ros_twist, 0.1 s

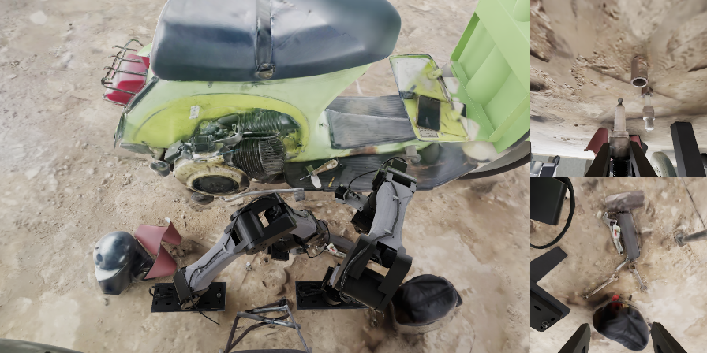R 180 -306 303, 0 0 -100, 77 -64 0, 55. L 165 -20 107, 6 52 -85, -100 1 -6, 18. Camera -155 8 1142, 51 -2 -86, -2 -100 2

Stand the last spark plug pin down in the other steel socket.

right_twist: {linear: {x: 0.000, y: 0.000, z: 0.000}, angular: {x: 0.00, y: 0.00, z: 0.00}}
right_gripper: {position: 0.055}
left_twist: {linear: {x: -0.013, y: -0.039, z: -0.013}, angular: {x: 0.21, y: 0.06, z: -0.05}}
left_gripper: {position: 0.000}
